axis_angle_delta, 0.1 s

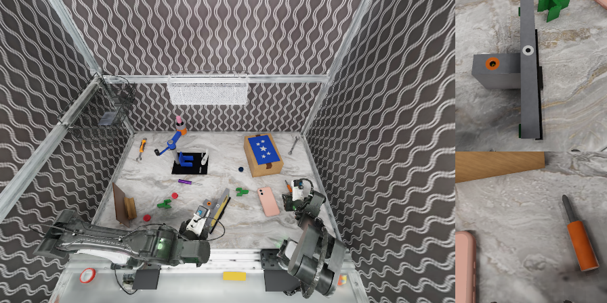R 269 -363 49, 76 15 -63, 8 -99 -14, 40. L 95 27 168, 64 -35 -69, -48 -88 -1, 44. Camera -105 -61 883, 62 0 -79, 0 -100 1

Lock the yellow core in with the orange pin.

right position: 2.2 -0.9 2.7; rotation: -0.27 -0.81 0.52 15.7; gripper: 4.0
left rotation: 1.00 -0.08 0.00 0.1; gripper: 4.4
